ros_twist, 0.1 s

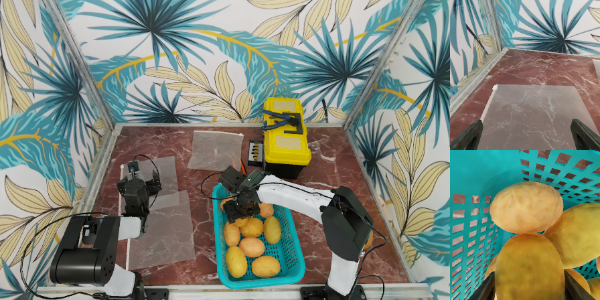R 248 -17 70, 7 13 -99, 36 -93 -10, 65. L 389 342 113, 92 25 -30, 26 -97 -1, 93. Camera -120 49 895, 63 -2 -78, -2 -100 2

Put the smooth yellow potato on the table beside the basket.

right_twist: {linear: {x: -0.001, y: -0.006, z: 0.044}, angular: {x: -0.01, y: -0.03, z: -0.02}}
right_gripper: {position: 0.024}
left_twist: {linear: {x: 0.000, y: 0.000, z: 0.000}, angular: {x: 0.00, y: 0.00, z: 0.00}}
left_gripper: {position: 0.093}
